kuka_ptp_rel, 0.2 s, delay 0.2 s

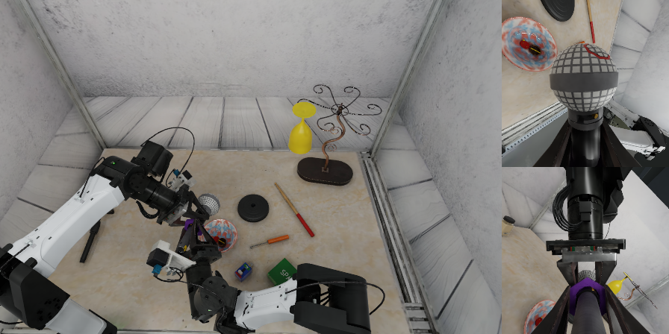R joints 82 101 48 73 63 -65, 210 72 280, 95 27 16, 8 -70 71, 45. L joints -25 91 89 -70 44 -36, 249 59 262, -9 -72 -68, 9 -69 72, 31. Camera -131 -80 895, 66 2 -75, 2 -100 -1

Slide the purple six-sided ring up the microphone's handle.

R: PTP_REL {A1 -0.09, A2 0.00, A3 -0.16, A4 0.10, A5 -0.10, A6 0.07}
R: GRIP(60.5)
L: PTP_REL {A1 -0.13, A2 -0.42, A3 -0.50, A4 0.33, A5 0.02, A6 -0.17}
L: GRIP(16.9)
